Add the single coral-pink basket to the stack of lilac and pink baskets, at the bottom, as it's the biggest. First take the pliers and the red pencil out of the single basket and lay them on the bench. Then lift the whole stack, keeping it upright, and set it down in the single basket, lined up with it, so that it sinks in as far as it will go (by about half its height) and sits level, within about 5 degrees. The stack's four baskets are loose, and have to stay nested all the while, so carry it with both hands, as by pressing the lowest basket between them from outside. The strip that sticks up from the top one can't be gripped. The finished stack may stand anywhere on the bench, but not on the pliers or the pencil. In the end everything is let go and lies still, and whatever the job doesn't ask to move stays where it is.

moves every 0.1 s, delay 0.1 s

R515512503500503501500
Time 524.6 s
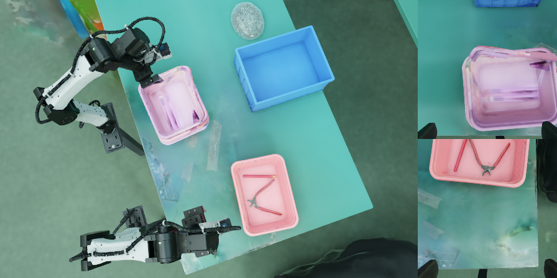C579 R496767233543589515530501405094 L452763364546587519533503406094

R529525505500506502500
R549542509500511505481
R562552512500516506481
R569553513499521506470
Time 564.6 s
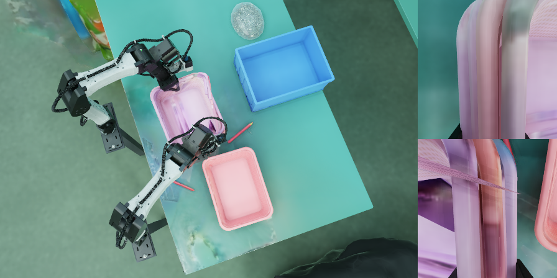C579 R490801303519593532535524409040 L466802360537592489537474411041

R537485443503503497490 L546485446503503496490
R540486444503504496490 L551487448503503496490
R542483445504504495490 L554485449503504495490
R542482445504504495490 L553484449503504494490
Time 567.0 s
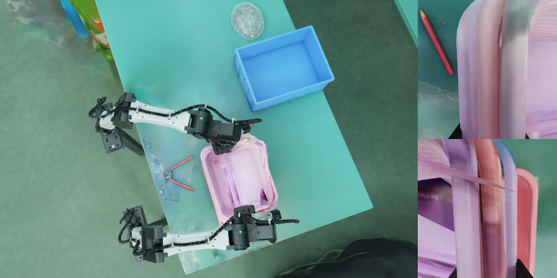C579 R532799243524592531527525407040 L513800302538592486528474408041

R499494503 L499499502
R499494503 L499499502
R499494503 L499499501
R499494503 L499499501
R499494503 L499499501
R499495503 L499499502
R500495503
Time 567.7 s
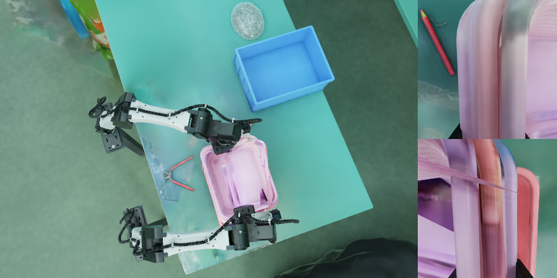C579 R532799243523592532527525407040 L513800302538592486528475407041

R500495502
R500495501
R500495501
R500496500
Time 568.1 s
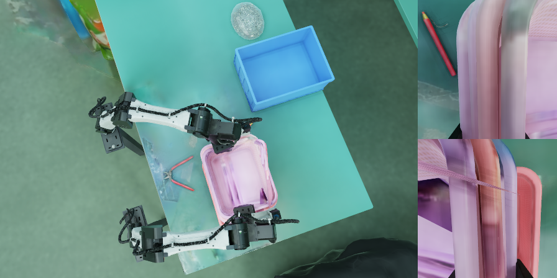C579 R532799244523592532526526407040 L513799303538592486528475407041

R500496500
R501497500
L499503500
L499503500
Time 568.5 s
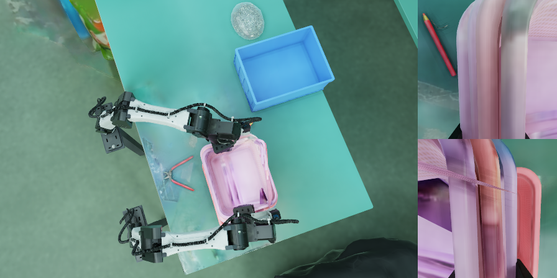C579 R531798244524592533526526407040 L513799303538591486527475407041

L499503501
R503500493 L501503494
R504499487 L502503487
R506504477 L505508478
R507510470 L507512469
R505524473 L506527471
R503537479 L504541478
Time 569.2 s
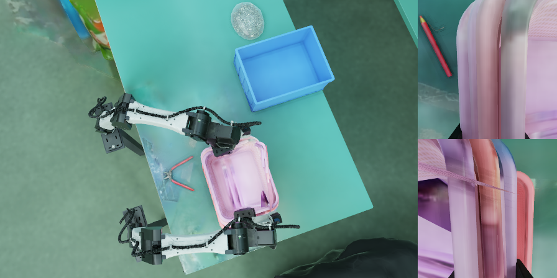C579 R532797240525591534527527408040 L514797299541590488527475407041

R500548487 L501552486499500504490
R498552491 L499554490499500503490
R498543492 L498545491
R499534493 L499536492
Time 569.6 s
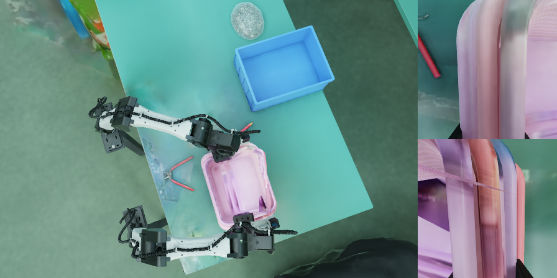C579 R531808237523591533525527407040 L514809296539591486527474407041

R500528494 L499528493
R500525494 L499525493
R499523495 L499523493
R499523495 L498522493
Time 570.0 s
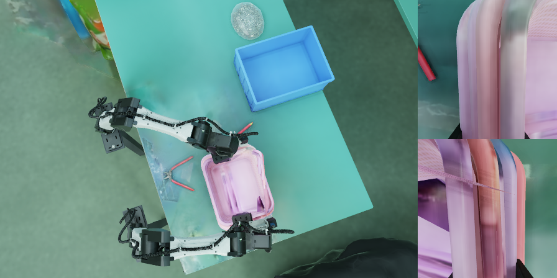C579 R531815236524591533525527407040 L513816296540591486527474407041

R498519495 L498519493
R498517495 L497515494
R497515495 L496513495501499503490
R497514495 L496513495501499503490
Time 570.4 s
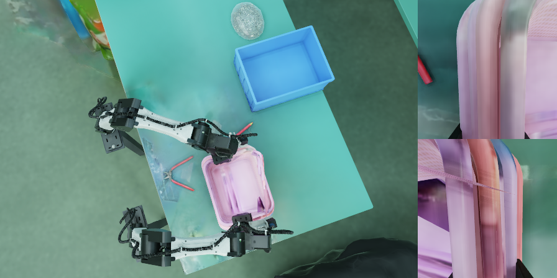C579 R532817236525591533526527407040 L514818295541590486526473407041

R497514495 L495513495501499504490
R497514495 L495513495501499504490
R497513495 L496513496501499503490
R497511496 L496512496500499503490
R497509496497499501490 L497512497499499504490
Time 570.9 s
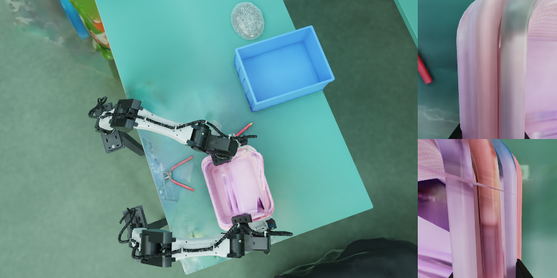C579 R532818235526590535526528408040 L514818295542590488526475407041

R497507497497499502490 L497510498499499504490
R497506497497499502490 L497510498498500504490
R496505498497499502490 L496509498498500504490
R497505499 L496507499499499503490
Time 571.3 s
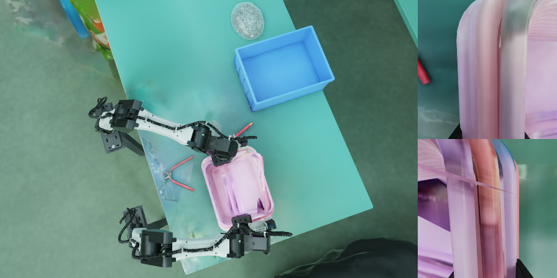C579 R532819235526590534526527407040 L514819294541590488526475407041

R497504499 L496506500499499503490
R497504499 L496506500499499503490
R497504499 L496505500
R497504500 L497505500
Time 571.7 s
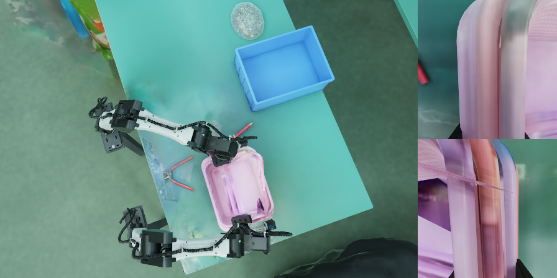C579 R532819235526591533526527407040 L514820294541590487527475407041

R497503500 L497504501
R497503500 L497503501
R497503500 L497503501
R498503500 L497503501
R498503500 L497503501
R498503500 L497503501
R498503500 L497503501
R498503500 L497503501
R498503500 L497503501
R498503500 L497503501
R498502500 L497503501
R498502500 L497503501
R498502500 L497503501
R498501500500500501508 L497502501500500502508
L497500501
R498500500500500501518 L497501501500500502518
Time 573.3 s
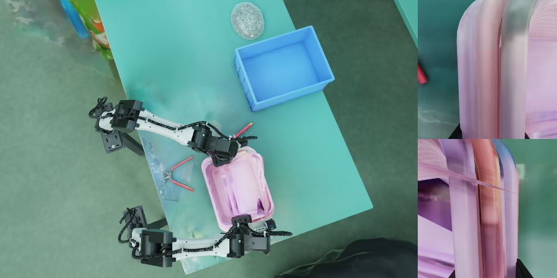C579 R532819234526591533527526407040 L514820294541590487527474407041

R498500500500500501517 L497500501500500502517
R501500499500500500510 L498497500500502500510
R506498497 L507484497499504494500
R509498496500502496500 L507483498499504494500
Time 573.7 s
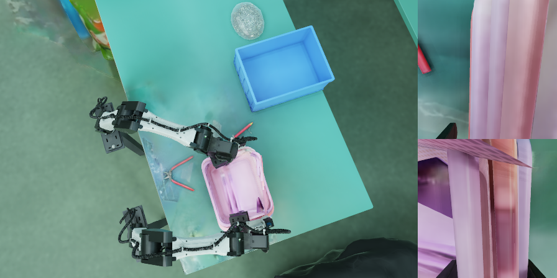C579 R529820236521592533527527408057 L511825295534593489533477408058

R510497496500502496500 L507483498499504494500
R508497496500502497536 L507482498499505494536
R508496495500501497536 L507481498499505493536
R504485492500501497519 L505469498499505492518
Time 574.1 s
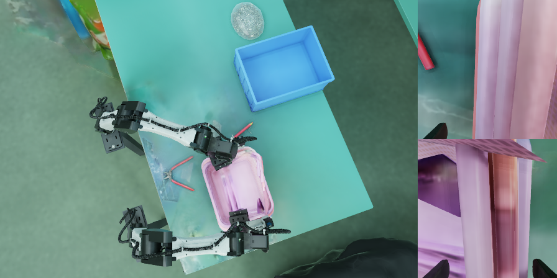C579 R529820236522592533527527408083 L509825295531594490534480408084

R500474489 L505456498498505490500
R492456482 L497434500497505489500
R483440477 L489413503497506488500
R479437479 L489403503497506486500
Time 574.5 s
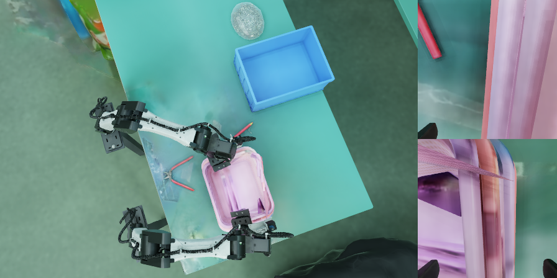C579 R531814232524592532527526407092 L505825296526596492536483408093

R477441483 L496397502496506483500
R478462492 L507412499495506480500
R480481498502498503500 L512431497495506481500
R483492502503499503500 L513446497496506482500
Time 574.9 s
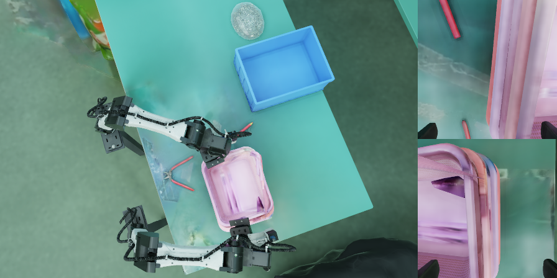C579 R529799227527591531527524407092 L500812298524597493536484408093

R487492502503499502500 L516449496496506482500
R490491502 L519448495495506481500
R491491502 L520448494495506480500
R493491501 L519449495495506481500
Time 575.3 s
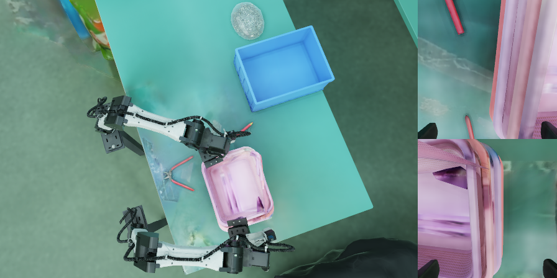C579 R527799227524592532527525407092 L498811299523597493536485408093

R495492501 L516455495495505483500
R498496501 L515466495496504486500
R499500501 L511481496497502491500
R500503500 L507495497498501496500
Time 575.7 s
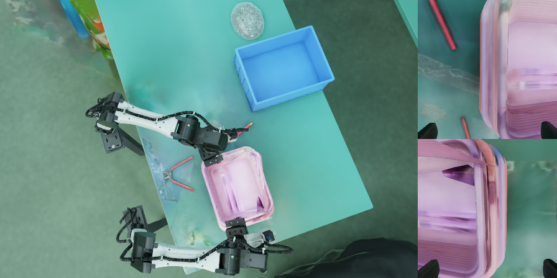C579 R525796227525591533527526408092 L502799298536593490529478407093

R500503500 L504502498
R500503500 L501503498
R500503499 L500504499
R500503500 L499504500
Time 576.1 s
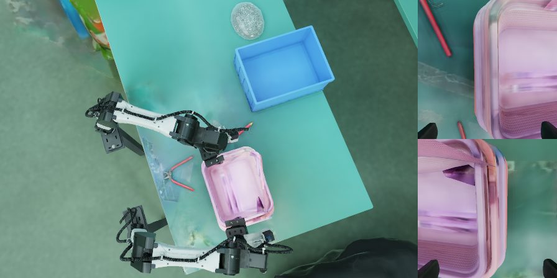C579 R525796227525591534527527408092 L503798297539591488527476407093

R500503500 L499504500
R500503500 L499504500
R500503499 L499504500
R500503500 L499504500
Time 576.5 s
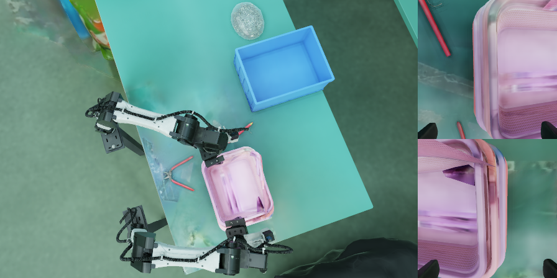C579 R525796227525591534527527408092 L503798297539591488527476407093

R500503500 L499504501
R500503499 L499504501
R500503500 L499504500
R500503500 L499504500
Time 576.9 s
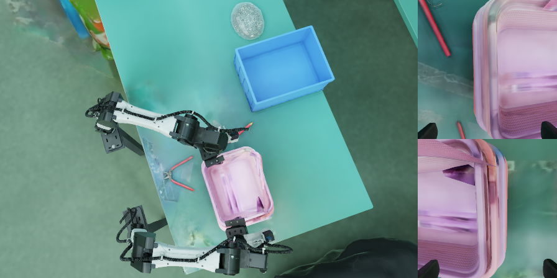C579 R525796227525591534527527408092 L503798297539591488527476407093

R500503500 L499504501
R500502500 L499503501
L499503500
L499503500
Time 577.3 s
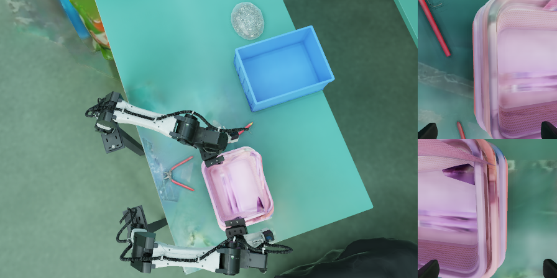C579 R525797227525591534527527408092 L503798297539591488527476407093

L499503501
L499503500
L499503501
L499503500
done
